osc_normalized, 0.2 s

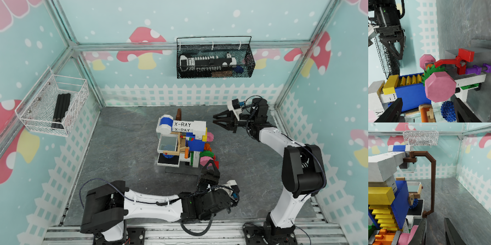R 414 -99 263, 12 99 -6, 99 -12 0, 25. L 208 -58 203, 96 -20 -21, -19 10 -98, 71. Camera -121 48 892, 63 -1 -77, -1 -100 0

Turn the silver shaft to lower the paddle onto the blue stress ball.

[0.000, 0.000, 0.000, 0.000, 0.000, 0.000, 0.49, -0.016, 0.009, -0.068, 0.029, -0.035, 0.013, -0.52]
